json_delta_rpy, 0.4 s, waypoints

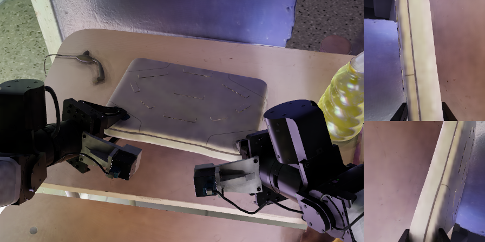R 300 -15 72, 59 47 -66, 62 26 74, 32. L 329 198 59, 74 -51 -45, -45 13 -88, 38. Camera -116 -1 706, 58 12 -80, 19 -98 -1

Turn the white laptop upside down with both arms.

{"right": {"position": {"x": 1.5, "y": 1.0, "z": -2.7}, "rotation": {"roll": 0.6, "pitch": -0.5, "yaw": 0.0}, "grip": 0.55}, "left": {"position": {"x": 7.8, "y": -0.2, "z": 11.8}, "rotation": {"roll": 0.4, "pitch": -3.3, "yaw": 0.3}, "grip": 0.00}}
